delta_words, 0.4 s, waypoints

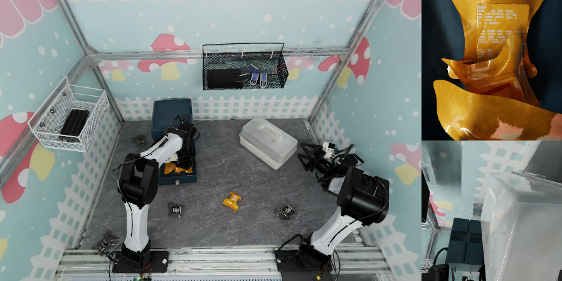R 414 740 534, -58 9 81, 21 98 4, 90. L -113 825 512, 4 99 10, 5 -10 99, 30. Camera 883, 0 78 63, 100 0 0

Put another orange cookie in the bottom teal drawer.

R tipaway 0 L left 3 down 1 away 1 tipleft 1 close 30
